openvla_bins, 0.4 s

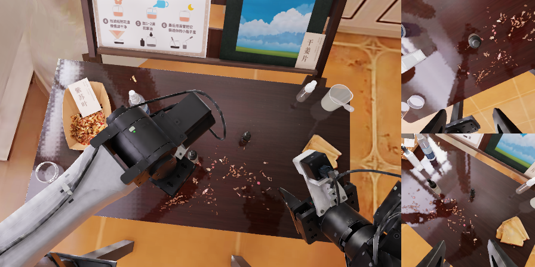R 171 92 546, -36 -39 85, 86 -49 14, 53. L -67 69 598, 1 24 97, 81 57 -15, 57. Camera 760, 0 -25 -97

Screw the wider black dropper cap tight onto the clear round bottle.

128 128 128 128 128 128 150 128 128 128 128 128 128 158
